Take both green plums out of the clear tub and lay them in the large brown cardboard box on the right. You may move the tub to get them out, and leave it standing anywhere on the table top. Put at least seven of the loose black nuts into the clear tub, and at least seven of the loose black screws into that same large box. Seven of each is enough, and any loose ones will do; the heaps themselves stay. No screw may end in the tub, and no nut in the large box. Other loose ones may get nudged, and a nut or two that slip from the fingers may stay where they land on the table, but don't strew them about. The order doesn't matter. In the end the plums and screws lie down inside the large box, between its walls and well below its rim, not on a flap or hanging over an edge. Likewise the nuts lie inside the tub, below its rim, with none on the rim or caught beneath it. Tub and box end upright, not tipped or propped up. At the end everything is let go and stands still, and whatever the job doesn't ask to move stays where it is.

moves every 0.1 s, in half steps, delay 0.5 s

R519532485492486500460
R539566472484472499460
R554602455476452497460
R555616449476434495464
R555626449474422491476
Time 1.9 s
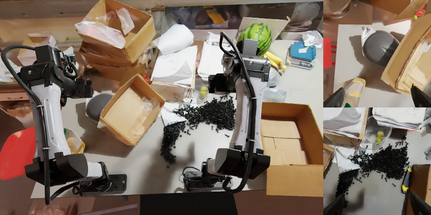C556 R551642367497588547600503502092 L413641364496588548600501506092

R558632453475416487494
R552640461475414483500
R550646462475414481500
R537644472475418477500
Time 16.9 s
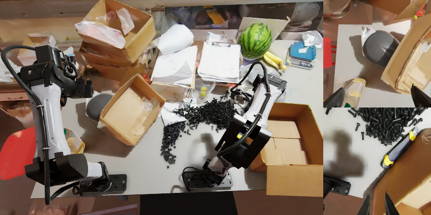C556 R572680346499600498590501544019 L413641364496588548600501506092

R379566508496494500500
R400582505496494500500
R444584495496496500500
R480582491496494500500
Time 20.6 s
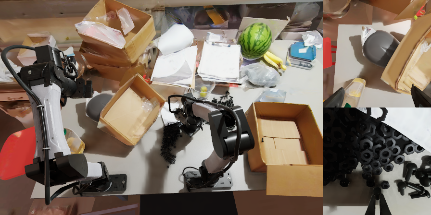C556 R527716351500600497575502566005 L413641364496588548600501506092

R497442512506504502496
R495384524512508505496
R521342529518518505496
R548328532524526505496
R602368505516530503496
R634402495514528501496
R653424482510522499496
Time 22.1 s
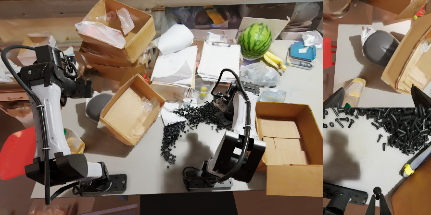C556 R567680343500600500595500531005 L413641364496588548600501506092

R660478460502516496496
R610554465500522502496
R561620473498524504496
R517652481496524508496
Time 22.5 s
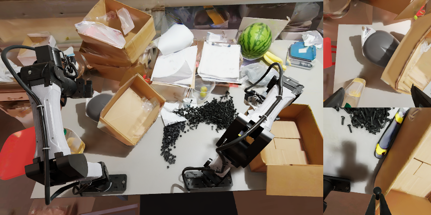C556 R594672338499600499598501520005 L413641364496588548600501506092

R495652482495526512496
R493624488496522508496
R492600494498516506496
R494568494498510504496
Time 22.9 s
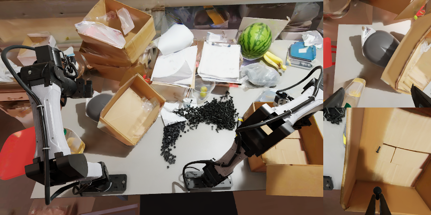C556 R615679334502600501600498508005 L413641364496588548600501506092

R496548492498506504496
R498526492
R500514494
R502506494
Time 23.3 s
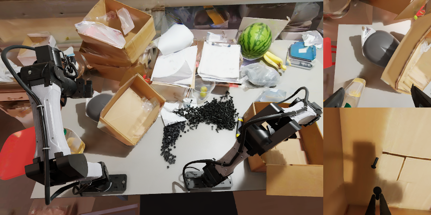C556 R614702334499600499600501498005 L413641364496588548600501506092

R502506494
R504506494
R502506494
R502506494
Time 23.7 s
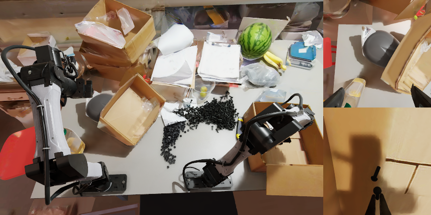C556 R613708333498600499600502497005 L413641364496588548600501506092

R502506494
R502504494
R502504494
R502504496
R502504496
R502504496
R504504494
R504504494
R502502496
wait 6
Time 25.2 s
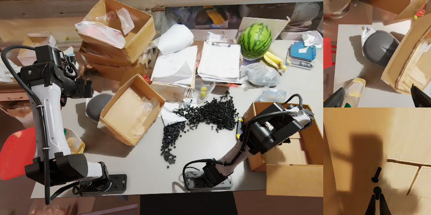C556 R613708333497600499600503496005 L413641364496588548600501506092

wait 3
R504500498500500500514
R502498500500500500511
R502498500500500500507
R502498500
R502496500
R502498500
R514436503506502494500
R524374503513506489500
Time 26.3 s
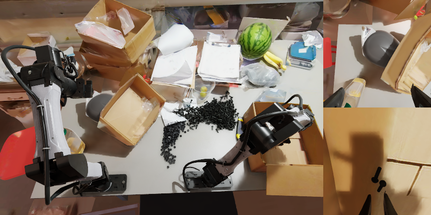C556 R613709333497600498600503496015 L413641364496588548600501506092

R528324507517508483500
R523296513523506479500
R489302523525504483500
R462318534527502487500
R410398546524504491500
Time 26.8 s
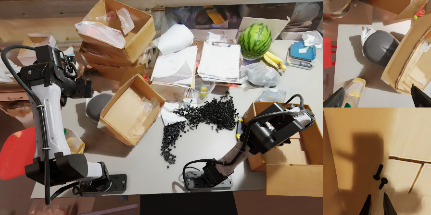C556 R613704331494600497600506495015 L413641364496588548600501506092

R369470558522506495500
R333520562520506501500
R331540558520510505500
R337542554518514503500
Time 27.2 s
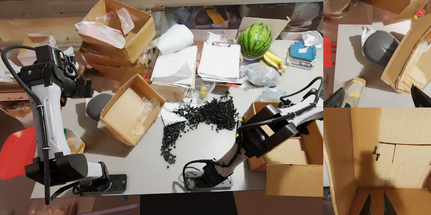C556 R612675332498600504600502491015 L413641364496588548600501506092

R339540550518516503500
R345548548518520503500
R353558547516522505500
R396588541510526504500
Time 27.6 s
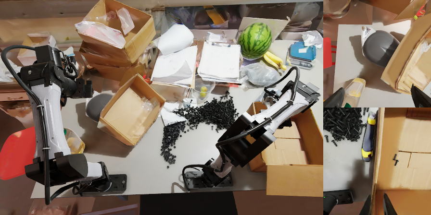C556 R590676341502599513600499493015 L413641364496588548600501506092

R436616535504526504500
R473612521500524502500
R490600509498518502500
R498566506498512500500
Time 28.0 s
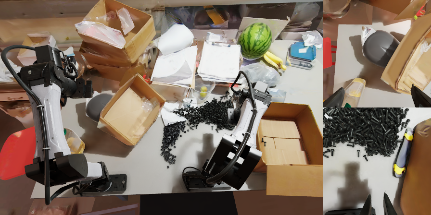C556 R564685351502597522600500494015 L413641364496588548600501506092

R498544504
R496522502
R496508500
R494500498
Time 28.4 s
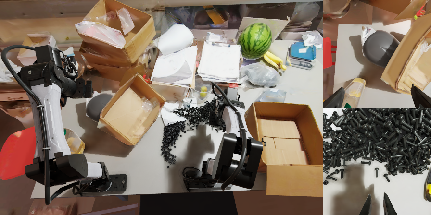C556 R556705358502597526599502483015 L413641364496588548600501506092

R494500500
R494500500
R496500500
R496500500
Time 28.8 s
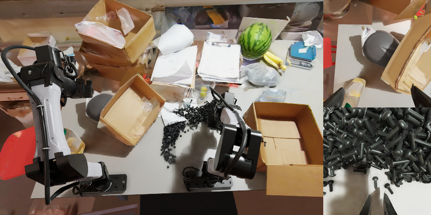C556 R556710358502597524598503481015 L413641364496588548600501506092

R496498500
R496498500
R496500500
R496498500
R496498500
R496498500
R496498500
R496498500
R496500500
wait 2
R500496502
R500496502
R500496502
R500496502
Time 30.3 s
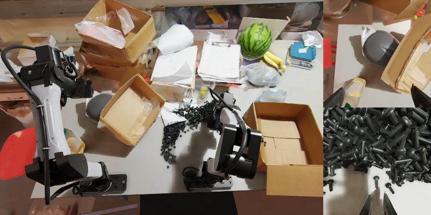C556 R556710357502597524598502482015 L413641364496588548600501506092

R500496502
R500496502
R500496502
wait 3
R498512508
R497524514
R496534506
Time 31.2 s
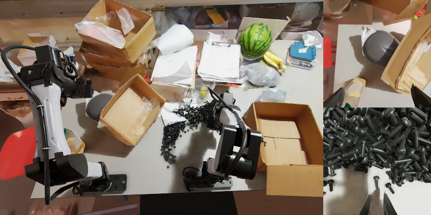C556 R556710358503597525598502482015 L413641364496588548600501506092

R496542492494500502500
R497534490494500502500
R498526492494500502500
R498520494494500502500
R498516492494500502500
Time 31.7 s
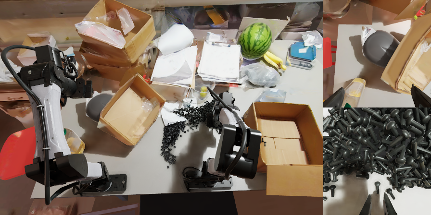C556 R556711361504596528598502482015 L413641364496588548600501506092

R498514492494500502500
R498512494494500502500
R498512494494500502500
R500512494
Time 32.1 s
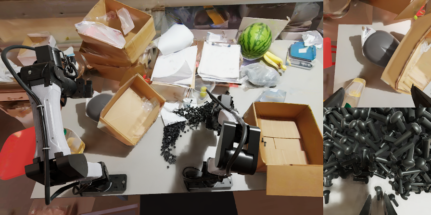C556 R556714360504596528598502482015 L413641364496588548600501506092

R500512494
R500512494
R498510494
R500510494
R500508496
R500508496
R500506496
R500506496
R500506496
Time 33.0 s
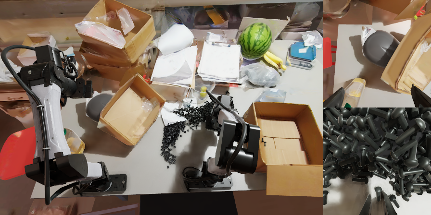C556 R556715360503596527598502482015 L413641364496588548600501506092

R500506496
R500506496
R500506496
R500506498
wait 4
R500498500500500500485
R500498500500500500485
